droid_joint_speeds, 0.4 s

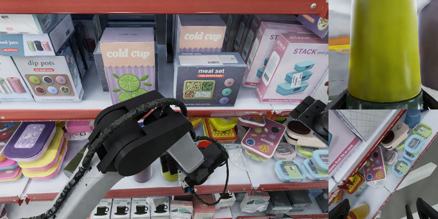R joints -36 66 45 -27 -2 19, 268 -414 360, 57 -37 -74, -73 -64 -25, 93. L joints -58 136 70 -7 -54 111, 337 -52 154, 78 28 -56, -34 94 -1, 89. Camera -86 3 757, 73 -3 -68, -3 -100 1

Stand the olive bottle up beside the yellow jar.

[0.00, 0.00, 0.00, 0.00, 0.00, 0.00, 0.00, -0.01, 0.05, 0.01, -0.01, 0.06, -0.02, 0.27]
